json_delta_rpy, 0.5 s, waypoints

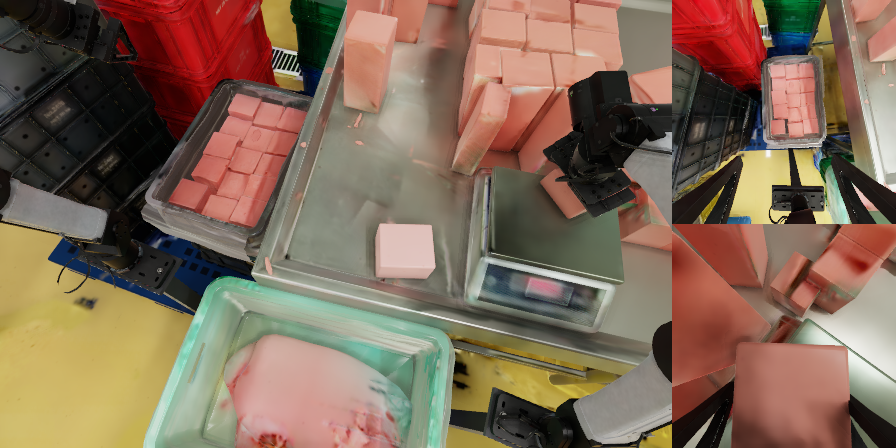R 406 -349 147, 40 -31 -86, -70 -72 -6, 95. L 270 490 278, 48 2 -88, 2 -100 -1, 95. Camera -81 -73 705, 40 16 -90, 37 -93 0

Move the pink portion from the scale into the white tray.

{"right": {"position": {"x": -4.9, "y": -7.2, "z": -9.6}, "rotation": {"roll": -2.5, "pitch": 3.2, "yaw": -2.5}}}
